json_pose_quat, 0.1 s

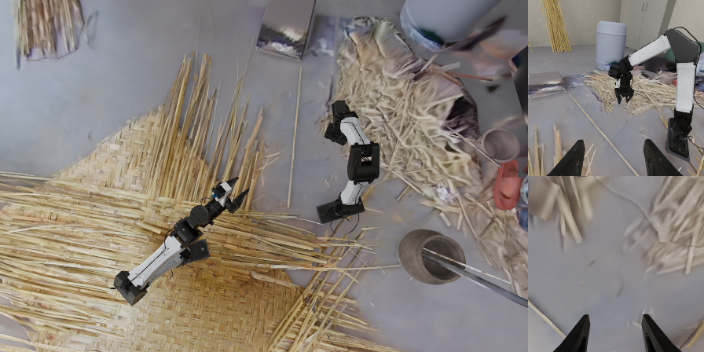R 317 -438 123, -5 -5 -100, -68 -73 7, 50. L 175 31 437, 44 -89 -9, -89 -45 10, 54. Camera 2 -7 1480, 17 -5 -98, -27 -96 0
{"right": {"position": [0.317, -0.438, 0.123], "rotation": [0.031, 0.930, -0.365, -0.012], "gripper": 0.050}, "left": {"position": [0.175, 0.031, 0.437], "rotation": [0.386, 0.647, -0.357, 0.552], "gripper": 0.054}}

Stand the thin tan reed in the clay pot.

{"right": {"position": [0.337, -0.399, 0.118], "rotation": [0.017, 0.942, -0.335, -0.032]}, "left": {"position": [0.175, 0.031, 0.436], "rotation": [0.386, 0.647, -0.358, 0.552]}}
